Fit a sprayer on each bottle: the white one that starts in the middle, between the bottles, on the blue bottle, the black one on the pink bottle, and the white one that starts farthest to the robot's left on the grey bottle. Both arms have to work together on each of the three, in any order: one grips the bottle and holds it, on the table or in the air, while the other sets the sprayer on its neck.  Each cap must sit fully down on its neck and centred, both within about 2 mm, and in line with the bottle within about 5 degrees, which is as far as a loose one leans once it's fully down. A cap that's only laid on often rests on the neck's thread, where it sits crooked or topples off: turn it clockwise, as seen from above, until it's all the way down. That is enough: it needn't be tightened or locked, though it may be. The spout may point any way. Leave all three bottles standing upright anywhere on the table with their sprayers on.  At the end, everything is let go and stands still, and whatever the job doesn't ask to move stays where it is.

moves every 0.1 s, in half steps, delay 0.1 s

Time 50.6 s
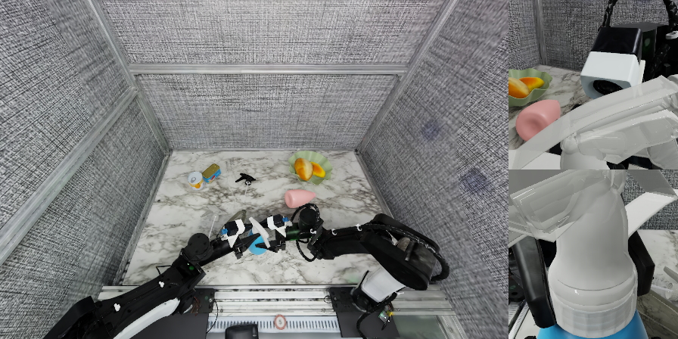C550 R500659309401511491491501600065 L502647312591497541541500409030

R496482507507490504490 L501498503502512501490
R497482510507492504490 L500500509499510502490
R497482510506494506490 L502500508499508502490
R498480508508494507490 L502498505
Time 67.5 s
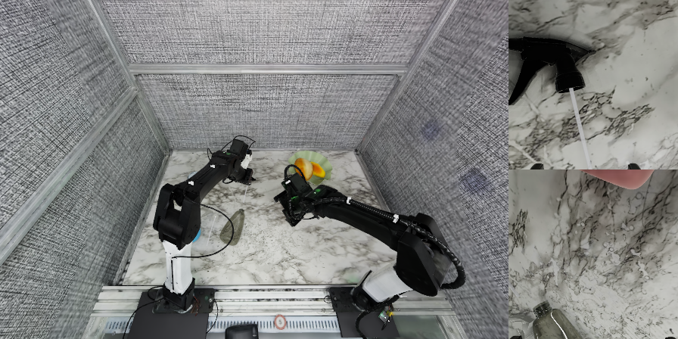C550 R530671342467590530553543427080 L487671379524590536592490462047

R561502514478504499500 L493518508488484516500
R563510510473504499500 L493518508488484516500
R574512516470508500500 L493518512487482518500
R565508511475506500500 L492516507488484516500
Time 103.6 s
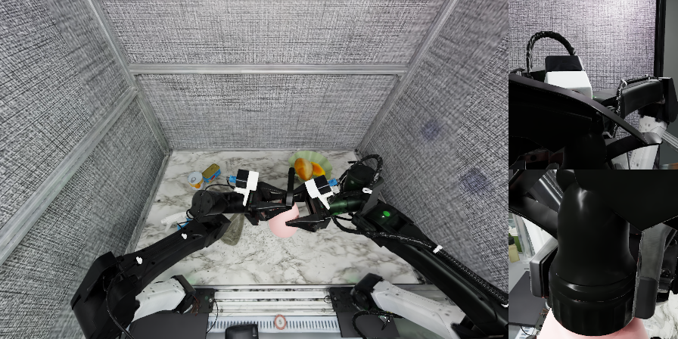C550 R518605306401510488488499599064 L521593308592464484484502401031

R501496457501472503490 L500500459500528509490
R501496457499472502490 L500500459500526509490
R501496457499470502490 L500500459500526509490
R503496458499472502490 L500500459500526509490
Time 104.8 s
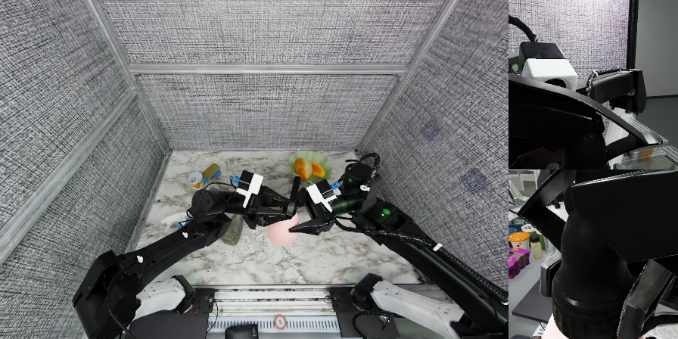C550 R519604301404509475474497597059 L522593302591469471470500405031

R498502503 L499494506502494497490
R498502503 L499494506502494497490
R500502504 L499494506502494497490
R500502504 L501494507502494497490
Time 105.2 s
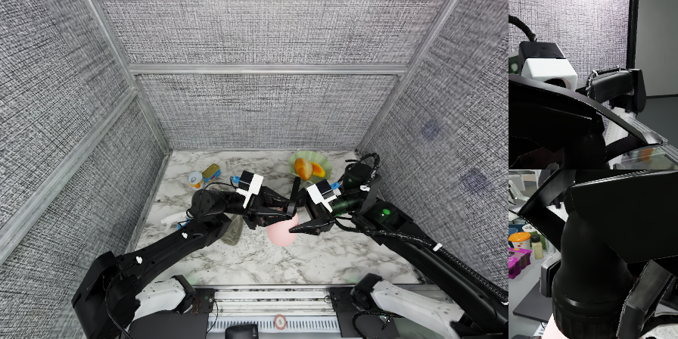C550 R519604300404509474474497597059 L522593301591470471470500405031

R500502504 L500496509500496496490
R500502504 L500496509500496496490
R499504506 L501496507
R500502504 L501498507499496497521
R500502504 L501498507499496497521
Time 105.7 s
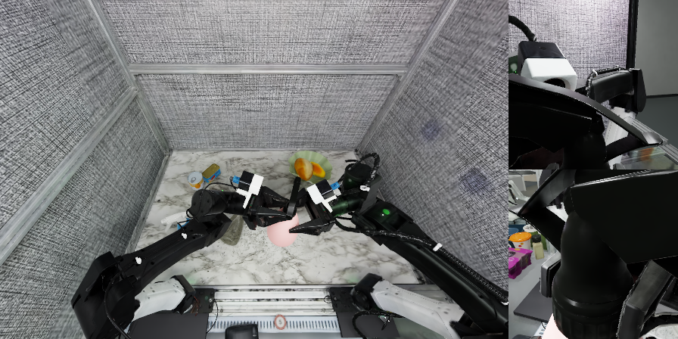C550 R519604300404509474474497596059 L522593301591470471470500405031

R500502504 L501498507501496498519
R501508514495508497490 L496494507502496497500
R501508514495508497490 L494494506502496497500
R499508513496508495490 L494494506502496497500
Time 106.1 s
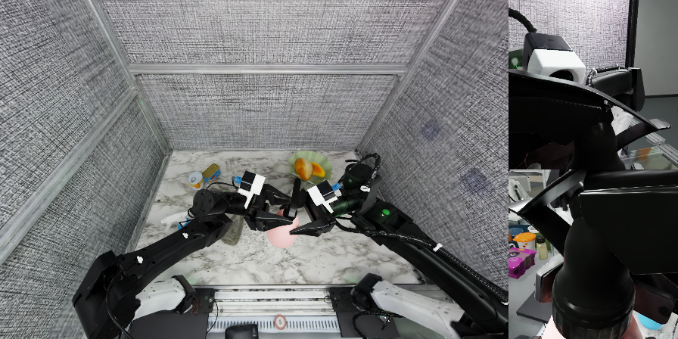C550 R519603299404508472471496596059 L523594301591470471469498405050

R499510513496508495490 L476492505505498496500
R500510512496508495490 L457490503506500494500
R500508509495506497490 L440500510505502496500
R500508504495504497490 L433510508503504499500
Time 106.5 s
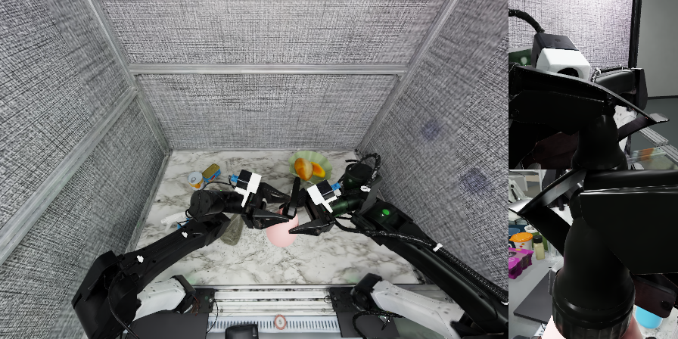C550 R518603300404508473473496596059 L520594303591470473471498404050

R505518532500516500490 L426496509503492499500
R509530558503528502490 L420478508505480498500
R511532566506530506490 L429464499508478498500
R511538570506532506490 L452464487509486496500
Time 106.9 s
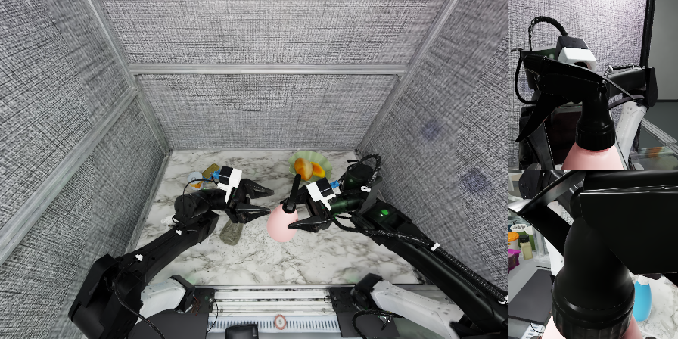C550 R519606305402509482482496598059 L509595309593469481479497402050

R512534573508534507490 L481484489
R513536576508534507490 L496502500
R513542579506536506490 L497504501
R514548581506536506490
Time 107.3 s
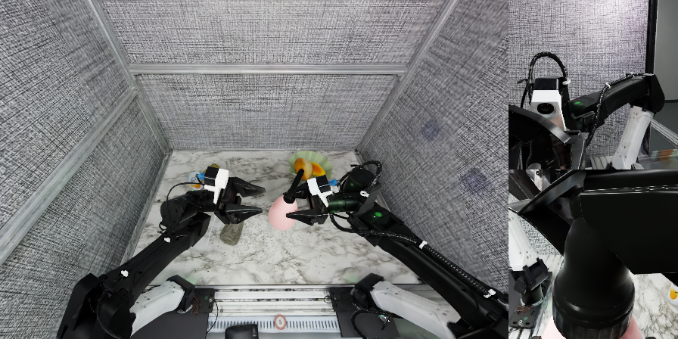C550 R522612315400507499499495600059 L505592308593468484483501401050

R518550583506538506490 L496500500
R518550586506538506490 L497498498
R519546584506538506490 L497498496
R519544584508538507490 L498498495
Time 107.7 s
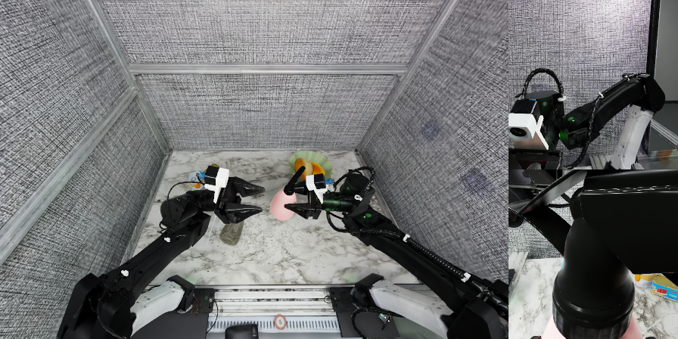C550 R524621327402507517517495598059 L505592308594469484483499401050

R515528559508528507490 L498498495
R516530557508528507490 L497496496
R519532561508530507490
R522544572508536507490
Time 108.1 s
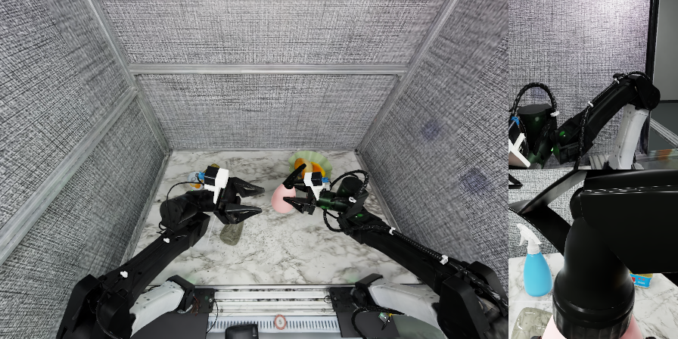C550 R526628337405506532532494595059 L504592308594469484483499401050

R519536556506528506490
R519534556506530506490
R521530560509532505490
R525542569508536507490
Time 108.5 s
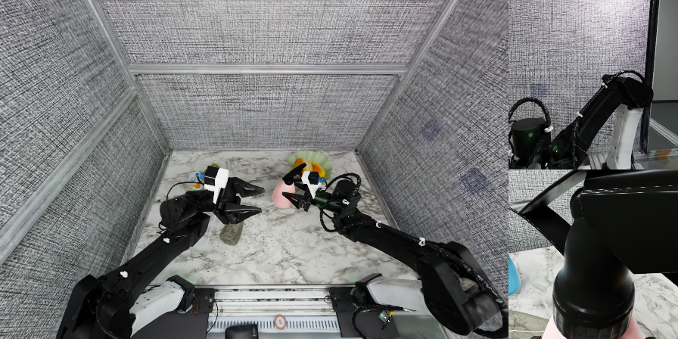C550 R528635346411505545545495589059 L504592308594469484483499401050

R523538554506530506490
R524540552504528505490
R523536554506528506490
R522548563504532505490
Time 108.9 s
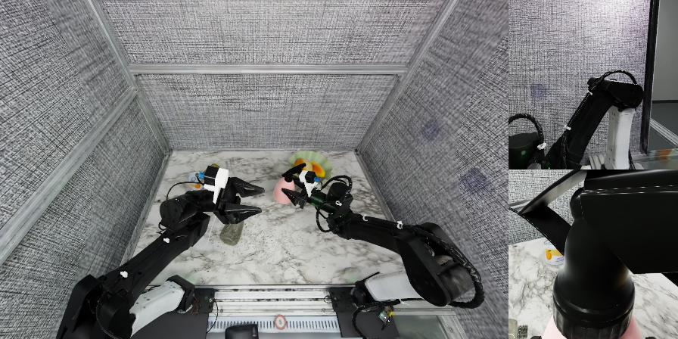C550 R530644355418506557557496582058 L504592308594469484483499401050

R520540550504528505490
R520536550505526503490
R517530551509526505490
R514540556507526504490
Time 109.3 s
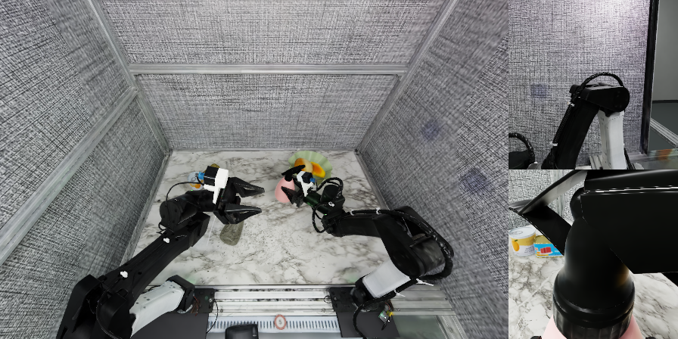C550 R533654363427509568568498574058 L504592308594469484483500401050

R513532551506522506490
R510522540509516505490
R506512531510510506490
R502512524510506506490
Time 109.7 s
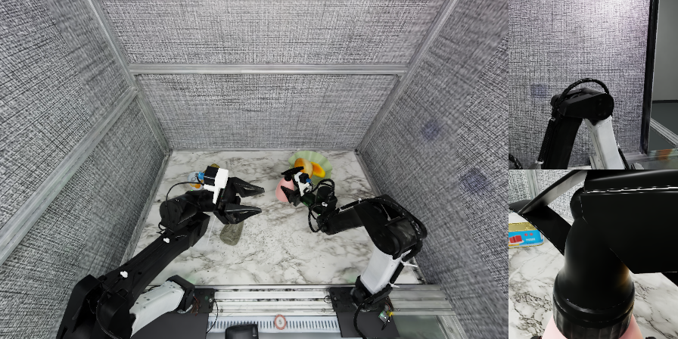C550 R535664370434512574575499567058 L504592308594469484483500401050

R501514519509504505490
R503510515509504505490
R502502513509504505490
R504500509509502505490
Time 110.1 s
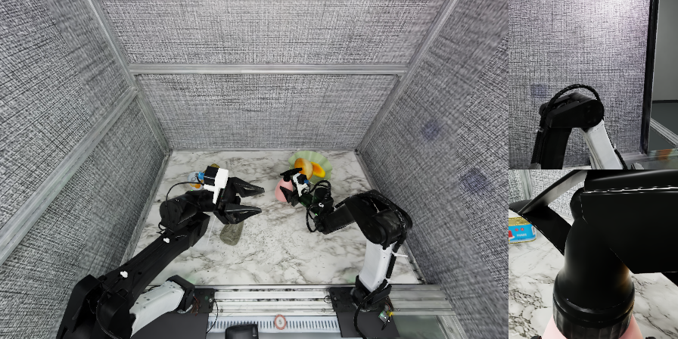C550 R534669373435512575576499565058 L504592308594469484483500401050

R503500506508502502490
R503502504508502502490
R503506504
R503508504503502502490
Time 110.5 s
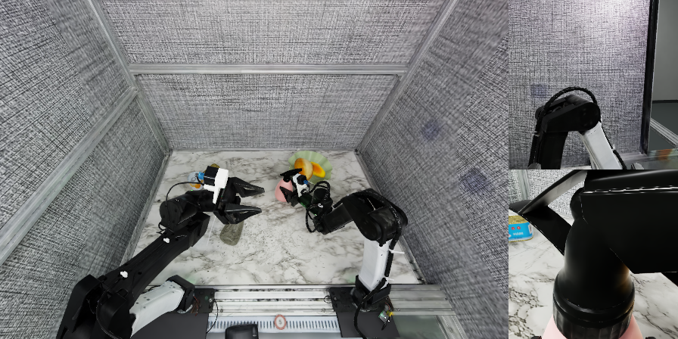C550 R535670373436511576576499565058 L504592308594469484483500401050

R502504501503500502514
R503506499502500501507
R503506499502500501506
R503506499
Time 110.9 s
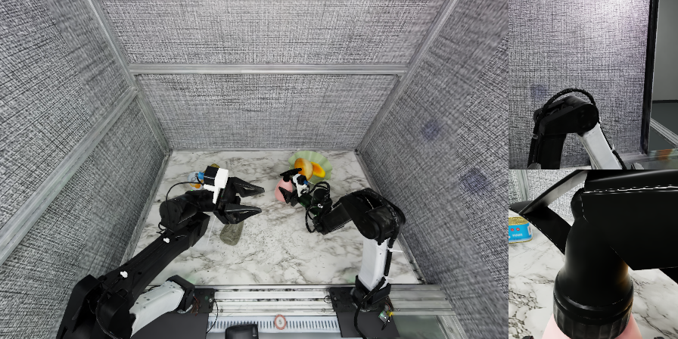C550 R535670374436510576576498565067 L504592308594469484483500401050

R503506499
R503506499
R503504499
R501500498502500501528
